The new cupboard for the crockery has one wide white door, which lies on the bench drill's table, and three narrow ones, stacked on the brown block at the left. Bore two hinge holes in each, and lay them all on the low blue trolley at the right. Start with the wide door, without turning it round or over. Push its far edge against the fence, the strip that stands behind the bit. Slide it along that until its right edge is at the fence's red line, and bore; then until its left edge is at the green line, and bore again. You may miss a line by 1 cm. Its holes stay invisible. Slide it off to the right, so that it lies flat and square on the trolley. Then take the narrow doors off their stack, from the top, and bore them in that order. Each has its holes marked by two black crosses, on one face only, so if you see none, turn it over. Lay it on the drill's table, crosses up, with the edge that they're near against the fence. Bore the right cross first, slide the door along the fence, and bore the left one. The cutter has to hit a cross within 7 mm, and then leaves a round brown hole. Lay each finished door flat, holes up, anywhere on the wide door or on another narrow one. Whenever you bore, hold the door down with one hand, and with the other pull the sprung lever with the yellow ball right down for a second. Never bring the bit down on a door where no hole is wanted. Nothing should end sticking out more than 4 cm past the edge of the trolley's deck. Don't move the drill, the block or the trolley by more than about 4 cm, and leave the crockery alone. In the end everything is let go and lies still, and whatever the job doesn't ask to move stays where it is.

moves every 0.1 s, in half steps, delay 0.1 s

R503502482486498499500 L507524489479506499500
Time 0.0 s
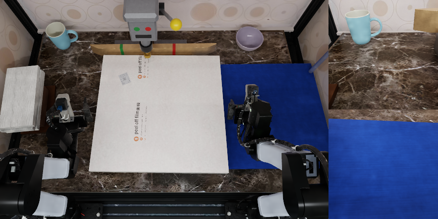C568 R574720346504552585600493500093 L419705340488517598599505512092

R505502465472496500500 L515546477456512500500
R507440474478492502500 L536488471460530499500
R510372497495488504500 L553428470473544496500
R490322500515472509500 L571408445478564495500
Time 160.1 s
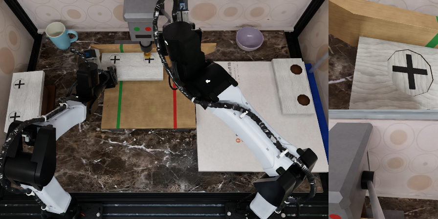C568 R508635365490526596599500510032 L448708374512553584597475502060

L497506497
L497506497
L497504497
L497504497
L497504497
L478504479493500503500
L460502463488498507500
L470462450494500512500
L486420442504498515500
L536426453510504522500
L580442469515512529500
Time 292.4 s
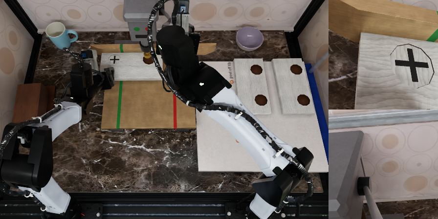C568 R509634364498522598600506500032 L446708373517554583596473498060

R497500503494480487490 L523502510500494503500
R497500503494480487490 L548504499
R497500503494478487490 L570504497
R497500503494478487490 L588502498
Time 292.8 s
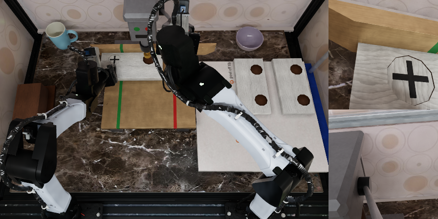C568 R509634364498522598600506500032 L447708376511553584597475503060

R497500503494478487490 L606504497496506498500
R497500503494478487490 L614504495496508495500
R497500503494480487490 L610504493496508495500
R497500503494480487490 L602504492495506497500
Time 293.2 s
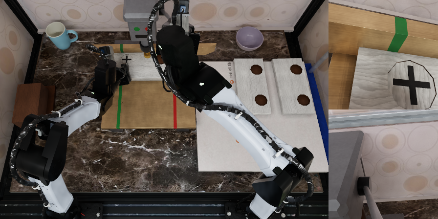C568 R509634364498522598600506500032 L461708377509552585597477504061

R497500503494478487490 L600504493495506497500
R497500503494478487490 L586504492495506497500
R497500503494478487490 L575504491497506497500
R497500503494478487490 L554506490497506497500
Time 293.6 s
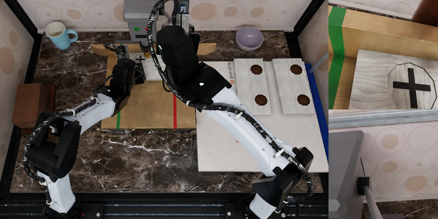C568 R509634364498522598600506500032 L473708377509553584597477504061

R497500503494480487490 L541504490497506497500
R497500503494480487490 L532504489496506498500
R497500503494478487490 L531504490495508497500
R497500503494478487490 L530504489495508497500
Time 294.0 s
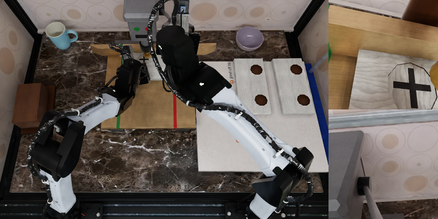C568 R509634364498522598600506500032 L475708377508552585597477505061

R497500503494478487490 L530504489496510498500
R497500503494478487490 L530504489497510497500
R497500503494478487490 L528504490497510497500
R497500503494480487490 L528504490497510497500
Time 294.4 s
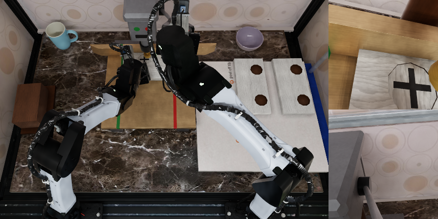C568 R509634364498522598600506500032 L476708377508553585597476505061

R497500503494480487490 L524504491497508497500
R497500503494478487490 L516504495496506498500
R497500503494478487490 L507504497
R497500503494478487490 L502504499
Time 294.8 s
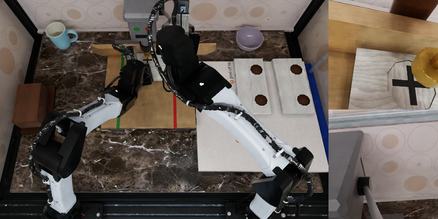C568 R509634364498522598600506500032 L479708376511553584597476503061

R497500503494478487490
R497500503494480487490
R497500503494480487490
R497500503494478487490
R497500503494478487490
R497500503494478487490
R497500503494480487490
R497500503494480487490
R497500503494478487490
R497500503494478487490 L486494480501506507500
R497500503494478487490 L473486463503510516500
R497500503494480487490 L468488464503516523500
R497500503494480487490 L466488474505516532500
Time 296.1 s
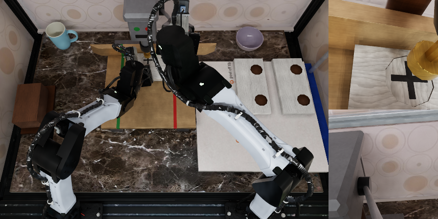C568 R509634364498522598600506500032 L479708374515554583597476498061

R496534485499480486490 L467502491505508529500
R496568470503480487490 L468516495505500522500
R495610463507480487490 L467530494503496516500
R495640463504480486490 L467540494501494514500
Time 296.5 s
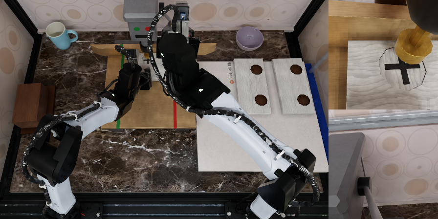C568 R509637363497515599600506502032 L480708372518553583598482490061

R493656475501484486490 L467544494500494516500
R493664488500486484490 L467548494497494515500
R493660498496488485490 L467552494494494515500
R493662503492488483490 L465556492494492515500
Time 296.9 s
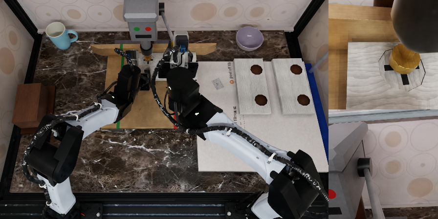C568 R509651358495503600600506505032 L480707373519550585598482489061

R492658509486490483490 L467560491493492516500
R493662513481490482490 L467562491493492516500
R491662515478488482490 L464566491490492516500
R491666515475488482490 L463570489488492517500
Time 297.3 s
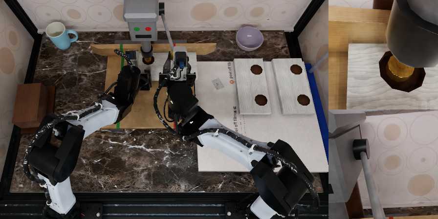C568 R509663359496497600600506504032 L480707373519548586598482489060

R492664512474486480490 L464574488488492517500
R491662508472486481490 L466578486487494519500
R491676508465486479490 L466582486487494519500
R491690508461484477490 L465586485484492518500
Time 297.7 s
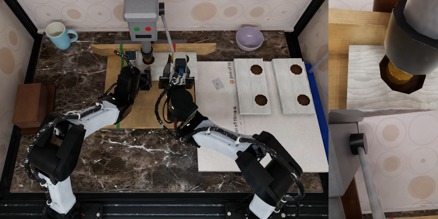C568 R509667360497489599600508504032 L480707374519546587598482488060

R489696509455484477490 L465590485484494518500
R489706509451484475490 L462594482482494519500
R489706509446484472490 L462598479480494519500
R489706509442484470490 L463602476478494520500
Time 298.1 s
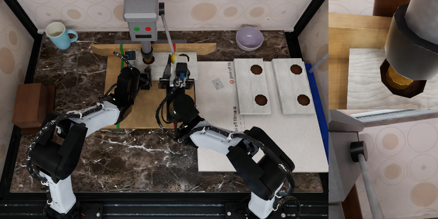C568 R509666360498481598599512504032 L480708375519543588597481488061

R490706510440484467490 L464598475476494522500
R490708510440484467490 L464594475476494522500
R490706510440484467490 L461590475475494523500
R490706510438484465490 L461586475475494523500
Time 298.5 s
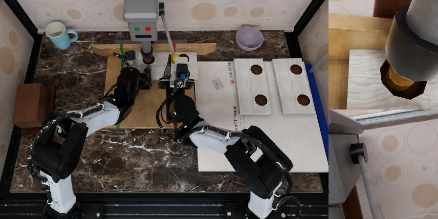C568 R509666360499480598599513504032 L480708375519542588597480488061

R490706510438484465490 L461582475475494523500
R490706510438484465490 L461578475475494523500
R492638499438484465490 L460574476475494523500
R493570488438484465490 L461570475475494523500
R492518483437482466490 L463564476476494522500
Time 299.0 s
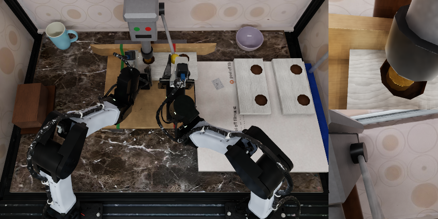C568 R509666360498483599599513504032 L480708375519543588597480488061

R495468481443484464490 L463560476476494522500
R495434484448484465490 L461538477478494520500
R496408488452482467490 L461516477478492520500
R498406504456480468490 L460496473475484505500
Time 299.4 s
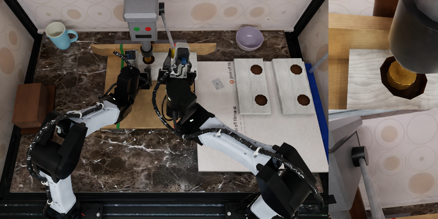C568 R509654358499501600599512501032 L480708375519545587597481488061

R498418517459478472490 L459476472474474487500
R496452521460476473490 L461494483481474487500
R495470519463476476490 L465508498491478492500
R496492511467478478490 L474504503500482500500
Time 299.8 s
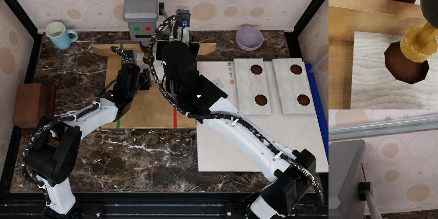C568 R509635364499511599600509500032 L479708372519554582597475494061

R497502505474478480490 L483502501503484503500
R499500506485480484529 L495502504502484506500
R502496506491482486529 L510502502502486506500
R495496478493480495526 L527500504502488506500
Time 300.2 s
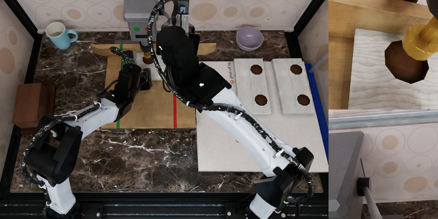C568 R510634365499521598600505500046 L480708372518554582596473497061

R476500439494472505500 L545500502502490506500
R473516393489456522500 L558500502504492505500
R479526357486442537500 L564500500504494505500
R522534371483436555500 L551502500503494503500
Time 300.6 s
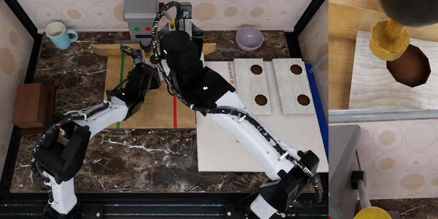C568 R511638361495523597600504504060 L488708372516554582596473499061

R553540400481434569500 L534502501501492504500
R570560428478434574500 L510502500501490504500
R573580438474432575500 L494504499501490507500
R554598456464432576500 L481494480500492510532
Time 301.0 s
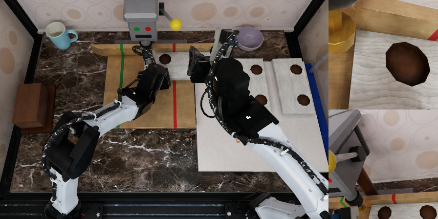C568 R528646350474524593593533518060 L496708372516554582596473499061

R543604473458432575500 L472484459500496513532
R514606504449432577500 L435472429496496521519
R490614523441430576500 L390460409494496528500
R471620534435428576500 L365442406497496531500
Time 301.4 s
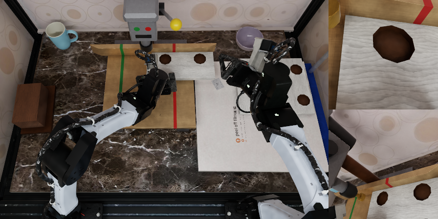C568 R547665356455528585573566517060 L496708364519557580597476494091

R471608534434432577500 L356424418502496532500
R483576542442440578500 L358402433513496526500
R493562552448446576500 L363394439520496522500
R493546539459452564500 L366402431524498520500
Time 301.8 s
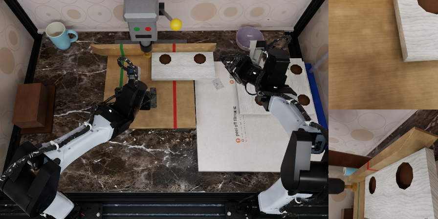C568 R551690371433534566545589500060 L478702348515564575599488491091

R490536523468458552500 L370412425525498518500
R479500486479464538500 L370422420525498518500
R472472469490468529500 L374426417525500515500
R470458457495472522500 L375420421530498512500
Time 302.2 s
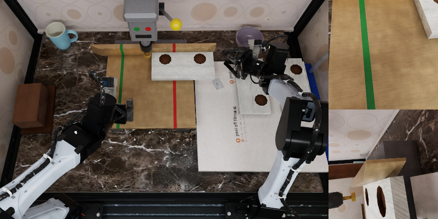C568 R554702382423529556528595489060 L461692333515560578599493487091

R472462456495474519500 L374418424533494509500
R473466457494476518500 L391422442532490508500
R474468459493476516500 L406430458531486506500
R476470460494478515500 L438456481522488508500
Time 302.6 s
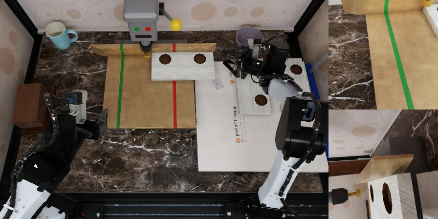C568 R554701381420527554525596490060 L445680321515549586599494486091

R481472464494480512500 L459478494515488509500
R483472470496484511500 L473488501512490508500
R488476476499486508500 L473482504513488507500
R491482486502490506500 L472476507515486506500
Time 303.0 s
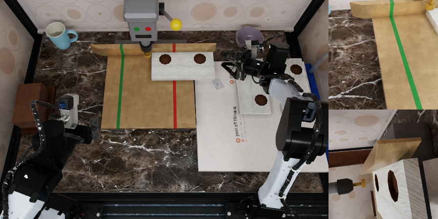C568 R552699378416525549522597488060 L442678318515548586599496485091

R497492493500494503500 L471472508517486505500
L474474509515486503500
L478476510513488503500
L485480510510490502500
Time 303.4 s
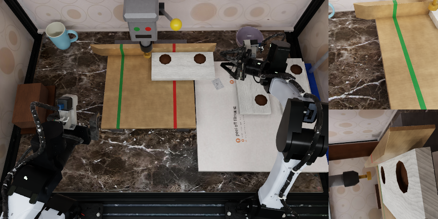C568 R551697376414523545519597488060 L440678318512546588599498487091

L491486508507494502500
L495492504
L498496501
hold
